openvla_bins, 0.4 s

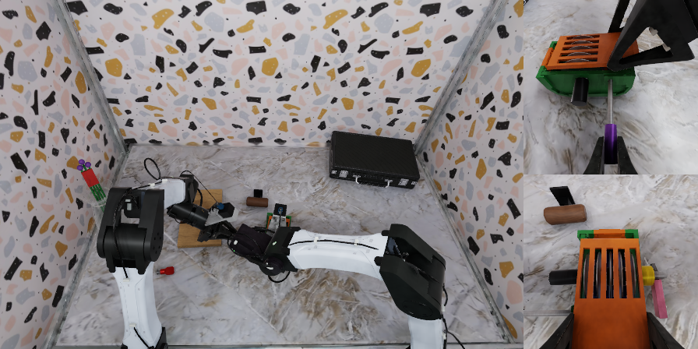R 39 184 856, 9 -3 100, 98 16 -9, 62. L -79 175 890, 83 46 32, -17 75 -64, 11. Camera 848, 3 -66 -75

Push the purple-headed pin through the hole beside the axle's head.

128 128 128 128 128 128 54 130 128 128 128 128 128 0
